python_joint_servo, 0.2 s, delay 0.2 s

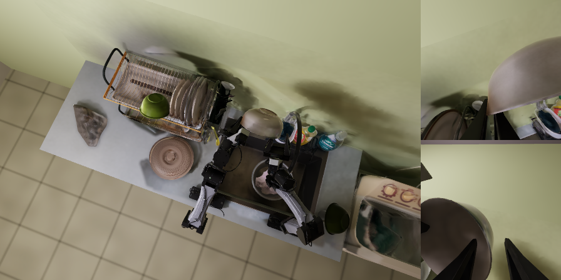R joints 48 87 70 70 16 -43, 308 37 564, 61 25 75, 8 -96 26, 48. L joints -4 60 87 -19 5 18, 322 194 559, 98 -16 14, -11 -94 -32, 10. Camera -6 209 1535, 21 7 -97, 33 -94 0
right.servo_j([0.833, 1.516, 1.221, 1.217, 0.273, -0.756])
right.gripper.move(0.048)
left.servo_j([-0.073, 1.048, 1.527, -0.325, 0.094, 0.309])
left.gripper.move(0.010)

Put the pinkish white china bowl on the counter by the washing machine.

right.servo_j([0.818, 1.515, 1.219, 1.196, 0.254, -0.738])
right.gripper.move(0.000)
left.servo_j([-0.073, 1.049, 1.531, -0.329, 0.093, 0.310])
left.gripper.move(0.000)
